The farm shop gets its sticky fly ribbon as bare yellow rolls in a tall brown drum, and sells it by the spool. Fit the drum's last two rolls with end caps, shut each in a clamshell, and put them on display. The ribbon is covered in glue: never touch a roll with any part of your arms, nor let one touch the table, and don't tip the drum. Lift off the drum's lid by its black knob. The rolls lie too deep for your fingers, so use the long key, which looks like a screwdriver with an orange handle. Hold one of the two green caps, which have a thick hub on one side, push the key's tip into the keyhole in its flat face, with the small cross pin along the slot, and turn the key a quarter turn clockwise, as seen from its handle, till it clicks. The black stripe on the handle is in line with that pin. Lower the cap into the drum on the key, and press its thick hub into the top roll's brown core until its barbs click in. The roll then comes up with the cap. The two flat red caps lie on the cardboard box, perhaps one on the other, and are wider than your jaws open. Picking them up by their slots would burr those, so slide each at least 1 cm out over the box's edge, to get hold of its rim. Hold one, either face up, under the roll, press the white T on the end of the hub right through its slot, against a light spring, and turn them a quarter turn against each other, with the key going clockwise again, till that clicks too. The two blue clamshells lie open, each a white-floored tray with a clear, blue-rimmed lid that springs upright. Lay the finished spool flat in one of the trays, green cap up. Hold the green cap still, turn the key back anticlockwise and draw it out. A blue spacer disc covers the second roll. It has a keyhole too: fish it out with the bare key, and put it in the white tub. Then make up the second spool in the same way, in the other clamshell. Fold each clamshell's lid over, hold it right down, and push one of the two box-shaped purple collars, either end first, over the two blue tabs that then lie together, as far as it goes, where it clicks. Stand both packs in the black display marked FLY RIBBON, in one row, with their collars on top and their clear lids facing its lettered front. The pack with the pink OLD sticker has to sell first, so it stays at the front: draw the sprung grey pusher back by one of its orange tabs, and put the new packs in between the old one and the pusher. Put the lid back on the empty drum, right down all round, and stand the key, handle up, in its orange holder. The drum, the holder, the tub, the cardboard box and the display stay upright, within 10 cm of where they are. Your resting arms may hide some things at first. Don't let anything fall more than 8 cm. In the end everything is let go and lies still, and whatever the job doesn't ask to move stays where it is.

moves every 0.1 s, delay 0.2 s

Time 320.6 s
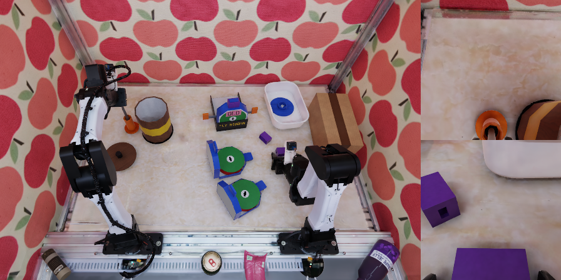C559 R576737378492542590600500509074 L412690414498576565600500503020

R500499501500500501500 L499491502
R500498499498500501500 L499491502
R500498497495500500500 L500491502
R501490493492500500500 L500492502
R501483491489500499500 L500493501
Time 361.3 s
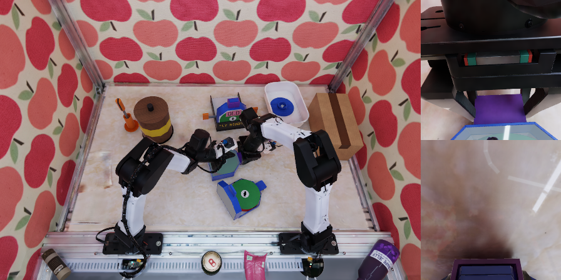C559 R533735369477597495523500403045 L525727369587544522523504403000

R492500498500499503490 L494521491494499508500
R492500498500499503490 L494521492494499508500
R497500499500500501490 L492519490493500509500
R503500500500500499490 L491517488492500510500
R502500500 L488507488492499510500
R501500500500500500490 L486497488492499510500
R502500501 L474489489492496509500
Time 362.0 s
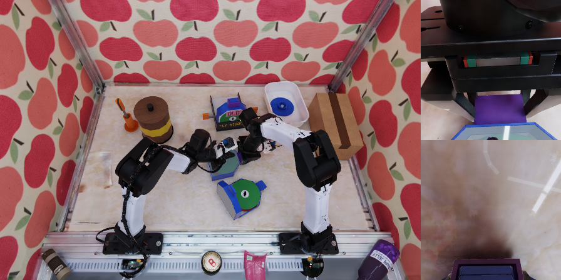C559 R533735369477597495523500403045 L525727369587545522523504403000

R505500503501500499490 L464482491494492507500
R508497509505497499490 L448480492497488506500
R510494514508494498490 L437477498499484504500
R513485524515487497490 L435474504502481503500
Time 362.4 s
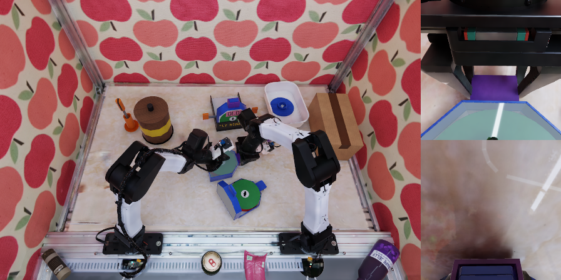C559 R532734368476597494524500403045 L517727365580555523528498404000

R516477534522481497490 L438472507503480501500
R518463546531475495490 L450469513505479500500
R520451555539471494490 L458468519506478500500
R523438560545470493490 L474469529507476500500
